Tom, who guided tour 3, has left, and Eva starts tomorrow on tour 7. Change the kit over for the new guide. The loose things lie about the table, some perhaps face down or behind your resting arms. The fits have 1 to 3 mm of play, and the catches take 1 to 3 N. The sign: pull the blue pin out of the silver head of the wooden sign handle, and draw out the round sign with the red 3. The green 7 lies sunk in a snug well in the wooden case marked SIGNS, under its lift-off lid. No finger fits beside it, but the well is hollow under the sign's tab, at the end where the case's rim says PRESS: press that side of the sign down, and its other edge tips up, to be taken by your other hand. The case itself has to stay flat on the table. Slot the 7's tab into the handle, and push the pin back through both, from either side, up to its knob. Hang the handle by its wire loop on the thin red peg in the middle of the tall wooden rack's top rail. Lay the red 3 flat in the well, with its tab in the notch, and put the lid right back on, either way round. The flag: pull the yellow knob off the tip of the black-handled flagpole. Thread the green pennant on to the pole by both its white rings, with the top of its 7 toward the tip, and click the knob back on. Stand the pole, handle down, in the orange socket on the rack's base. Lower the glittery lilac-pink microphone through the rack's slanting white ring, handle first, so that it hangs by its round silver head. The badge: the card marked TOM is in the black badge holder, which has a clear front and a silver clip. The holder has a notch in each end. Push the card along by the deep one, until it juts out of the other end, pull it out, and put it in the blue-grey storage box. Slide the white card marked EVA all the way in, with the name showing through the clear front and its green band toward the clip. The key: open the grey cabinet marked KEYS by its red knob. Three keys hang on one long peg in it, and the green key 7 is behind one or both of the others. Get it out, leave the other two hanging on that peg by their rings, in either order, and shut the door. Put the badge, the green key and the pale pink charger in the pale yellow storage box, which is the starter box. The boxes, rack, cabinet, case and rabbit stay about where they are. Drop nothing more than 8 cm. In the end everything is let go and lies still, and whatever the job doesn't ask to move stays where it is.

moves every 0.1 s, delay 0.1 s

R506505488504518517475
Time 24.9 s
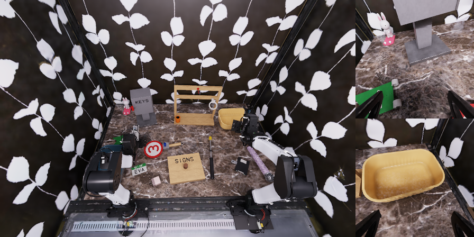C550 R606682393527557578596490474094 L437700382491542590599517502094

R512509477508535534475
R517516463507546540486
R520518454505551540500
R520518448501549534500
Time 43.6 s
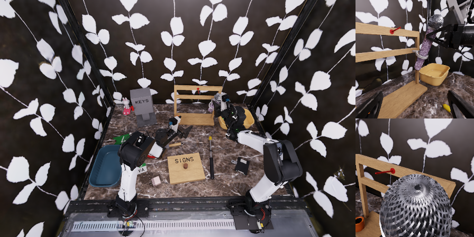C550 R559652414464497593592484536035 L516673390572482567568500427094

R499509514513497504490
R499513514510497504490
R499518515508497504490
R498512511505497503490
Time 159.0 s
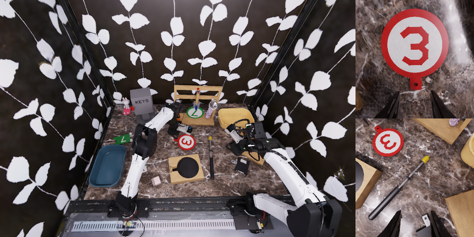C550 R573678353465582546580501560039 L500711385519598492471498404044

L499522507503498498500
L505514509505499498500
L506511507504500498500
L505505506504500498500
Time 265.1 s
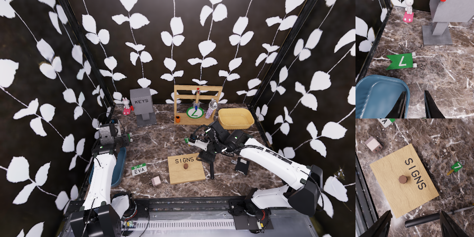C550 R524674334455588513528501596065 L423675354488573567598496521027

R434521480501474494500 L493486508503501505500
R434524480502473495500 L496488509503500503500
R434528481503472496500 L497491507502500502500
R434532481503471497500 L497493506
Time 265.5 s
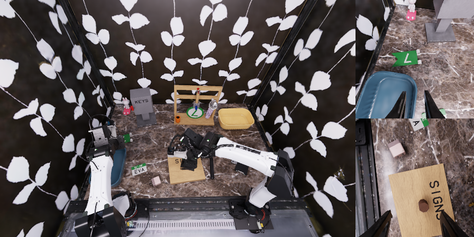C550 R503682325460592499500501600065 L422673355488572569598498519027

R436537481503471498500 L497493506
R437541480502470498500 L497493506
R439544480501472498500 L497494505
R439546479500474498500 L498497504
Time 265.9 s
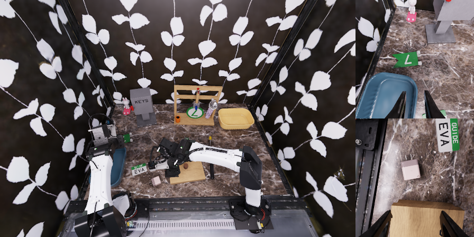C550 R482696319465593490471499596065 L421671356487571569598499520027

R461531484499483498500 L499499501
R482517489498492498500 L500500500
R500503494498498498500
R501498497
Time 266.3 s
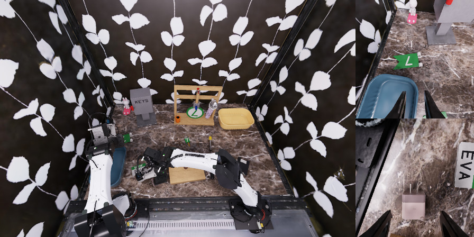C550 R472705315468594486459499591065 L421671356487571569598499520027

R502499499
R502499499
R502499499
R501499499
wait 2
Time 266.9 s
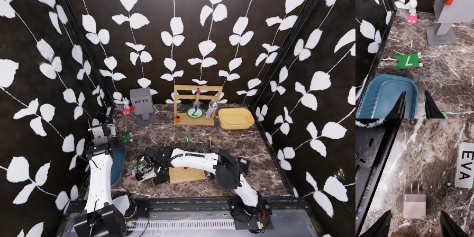C550 R472704314468594486459500591065 L421671356487571570598499520027

hold
hold
hold
hold
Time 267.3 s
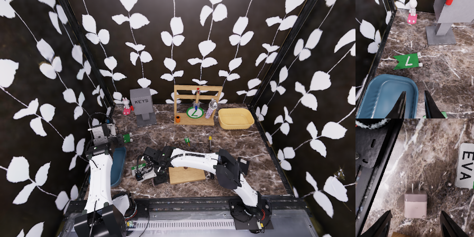C550 R472704314469594485459501591065 L421671356487571570598499520027

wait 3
R500511502
R501521503500502500500
R500527503
R500531502
R498528501
R498525501
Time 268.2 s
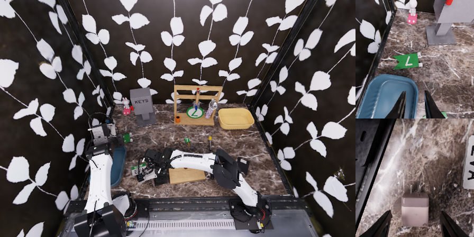C550 R472711315469594485459501591065 L421671356487571569598499520027

R500518501
R501512500
R501508500
R501506500
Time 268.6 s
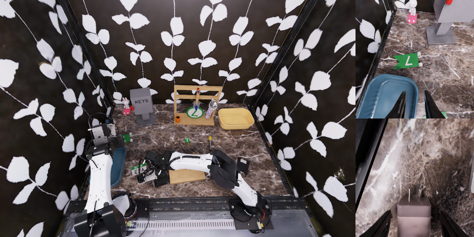C550 R472714315469594485459501591065 L421671356487571569598499520027

R502505500
R502505500
R502505500
R502504500
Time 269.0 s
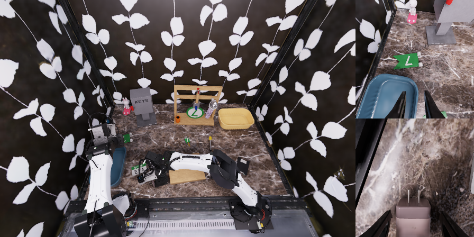C550 R472715315468594485459501591065 L421671356487571569598499520027

R501503500
hold
hold
hold
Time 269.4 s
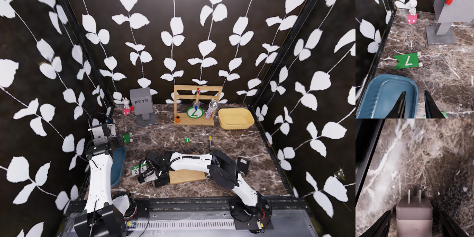C550 R472716315468594485460501592065 L421671356487571569598499520027

hold
R501500500500500500463
R501500500500500500463
R501500500500500500479
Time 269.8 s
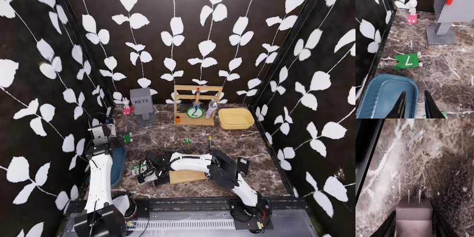C550 R472716315468594485460501592041 L421671356487571569598499520027

R501500500500500500488
R501500500500500500488
R501500500500500499488
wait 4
R503485499
R504470499499500498490
R507456498499500496490
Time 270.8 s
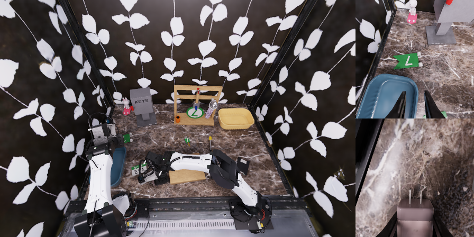C550 R474715314471594484460503592041 L421671356487571569598499520027

R507445498499500497490
R509440499
R514439499500502500490
R526435500501506502490
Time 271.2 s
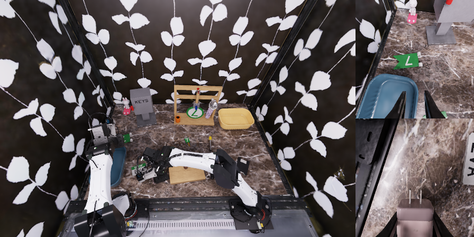C550 R475704314475595483461506592041 L421671356487571569598499520027

R535429502503511505490
R552429502503517505490
R565435501502521503490
R571442500501524501490
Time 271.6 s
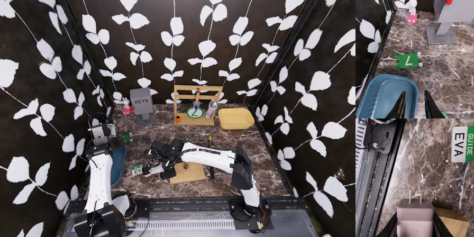C550 R489685314471595488473504596041 L421671356487571569598499520027

R572446500500525500490
R572449500501524499490
R573451500501523499490
R575456503501521498490
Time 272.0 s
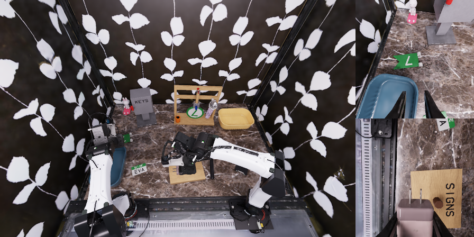C550 R512669316468595495497504600041 L421671356487571569598499520027

R577461505501520497490
R574469513501521498490
R571475519502521499490
R566481530503523500490
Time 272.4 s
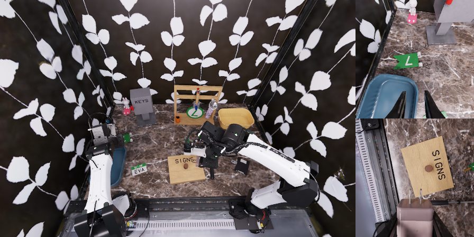C550 R534658322468595504522503598041 L421671356487571569598499520027

R561484538504524502490
R560489545505524502490
R559492549506523503490
R557495549505522502490
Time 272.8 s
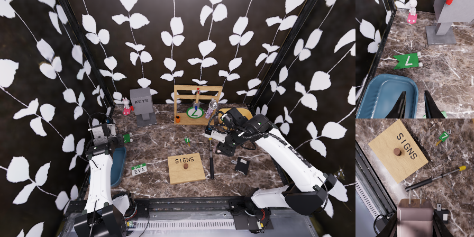C550 R556655338472595516553501585041 L421671356487571569598499520027

R555496548505520502490
R549500552505519502490
R545502559506519503490
R538503568509518503490
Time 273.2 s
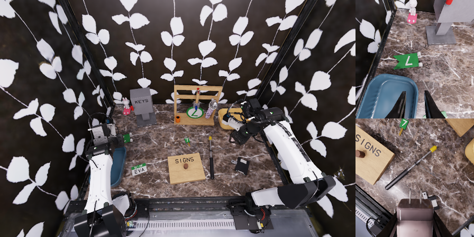C550 R575659354478595521576502565041 L421671356487571569598499520027

R533504575512518503490
R527507583515517502490
R525510588517518502490
R522515589516520502490
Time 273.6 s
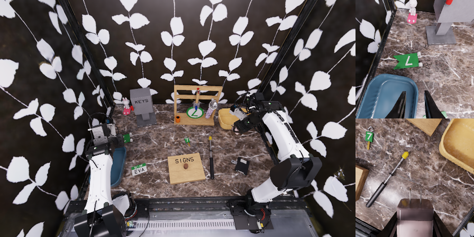C550 R585666375482594528587502550041 L421671356487571569598499520027

R521518589514523502490
R520522585511524502490
R520524580509525502490
R521526574506525501490
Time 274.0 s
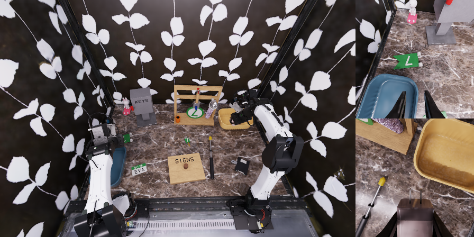C550 R590680398487593534595503530041 L421671356487571569598499520027

R522528570504524501490
R522527572505521500490
R522528572506519499490
R517532557505513498490
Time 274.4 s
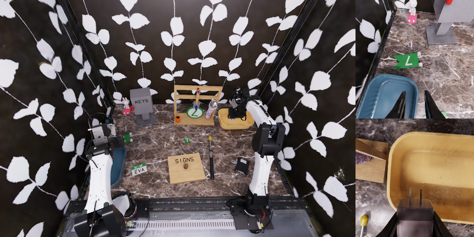C550 R595693420493593536599504509041 L421671356487571569598499520027

R512537540502507497490
R507541520499503497490
R505542514499501497490
R504532511
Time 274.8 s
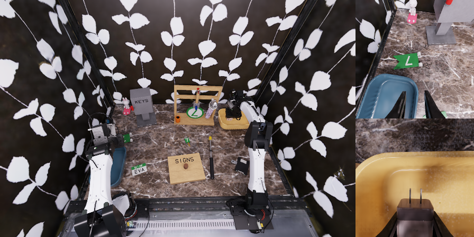C550 R597709427496595532600503504041 L421671356487571569598499520027

R503523511503501498490
R503512510504500498490
R503503510505500498490
R503499510504500498490
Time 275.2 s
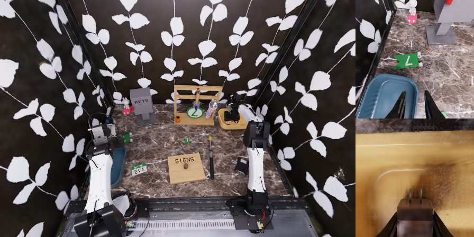C550 R597716427496595531600503504041 L421671356487571569598499520027

R503498509504500498490
R502498508503500498490
R502498508503500498490
R502498507503500498490
